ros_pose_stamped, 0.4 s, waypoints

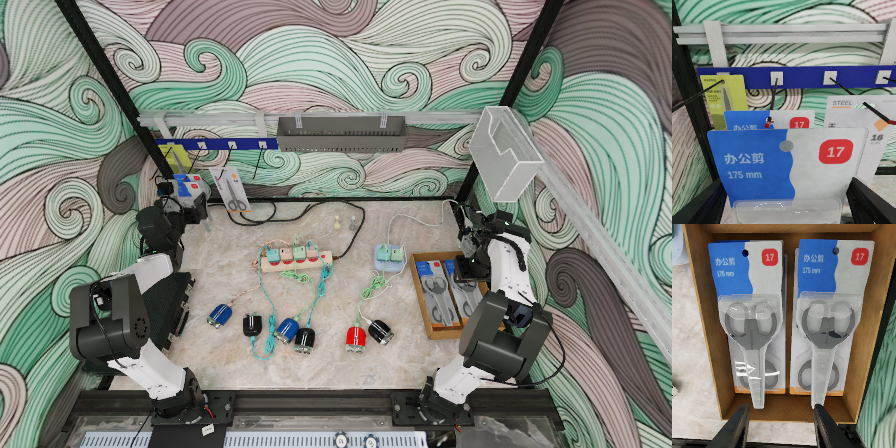R 296 -428 150, 13 3 -99, 6 -100 -2, 46. L 519 390 266, 100 0 -2, 0 -100 -2, 84. Camera -108 -69 883, 64 1 -77, 0 -100 -1
right_pose: {position: {x: 0.2958, y: -0.4275, z: 0.1497}, orientation: {x: -0.998, y: -0.027, z: -0.064, w: 0.012}}
right_gripper: {position: 0.0458}
left_pose: {position: {x: 0.5187, y: 0.3903, z: 0.2663}, orientation: {x: -0.716, y: 0.006, z: -0.699, w: 0.005}}
left_gripper: {position: 0.0841}

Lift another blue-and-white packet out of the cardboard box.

right_pose: {position: {x: 0.2802, y: -0.3993, z: 0.1070}, orientation: {x: -0.981, y: -0.035, z: -0.191, w: 0.007}}
left_pose: {position: {x: 0.5367, y: 0.4024, z: 0.2612}, orientation: {x: -0.716, y: 0.003, z: -0.698, w: 0.012}}
left_gripper: {position: 0.0787}
